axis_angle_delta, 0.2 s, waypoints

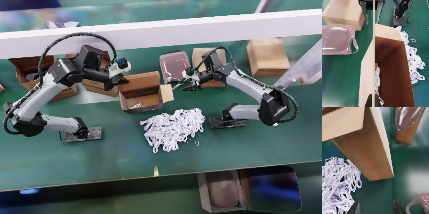R 155 -149 199, -10 89 -44, 99 10 -1, 40. L 121 106 344, 7 -76 -65, -100 -10 1, 2. Camera -306 -7 1048, 39 -3 -92, -9 -100 -1

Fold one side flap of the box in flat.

right gripper: 4.0
left position: 0.3 0.0 -0.4; rotation: 0.53 -0.15 0.83 0.9; gripper: 0.0
